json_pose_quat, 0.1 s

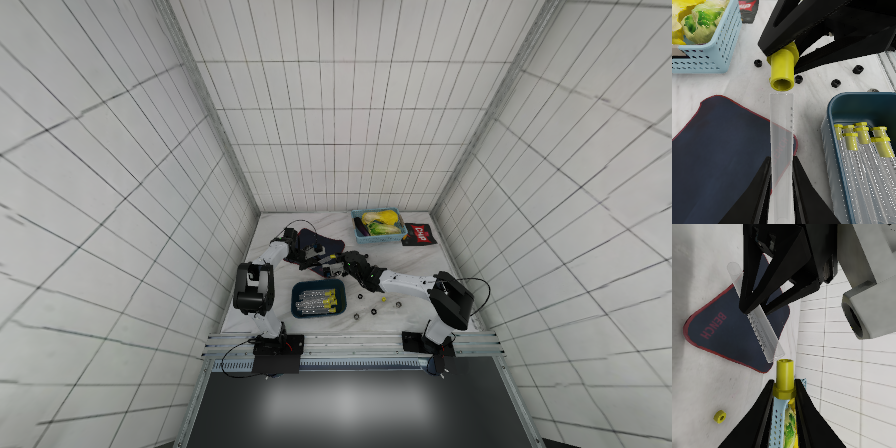R 325 65 157, 72 53 -44, 47 9 88, 21. L 320 151 112, 6 -76 -65, -100 -8 1, 18. Camera -126 69 923, 64 0 -76, -1 -100 0
{"right": {"position": [0.325, 0.065, 0.157], "rotation": [0.187, 0.459, 0.714, 0.495], "gripper": 0.021}, "left": {"position": [0.320, 0.151, 0.112], "rotation": [0.285, 0.670, -0.614, 0.304], "gripper": 0.018}}

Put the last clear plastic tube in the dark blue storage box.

{"right": {"position": [0.325, 0.066, 0.161], "rotation": [0.187, 0.461, 0.708, 0.502], "gripper": 0.005}, "left": {"position": [0.320, 0.152, 0.112], "rotation": [0.285, 0.671, -0.613, 0.303], "gripper": 0.005}}
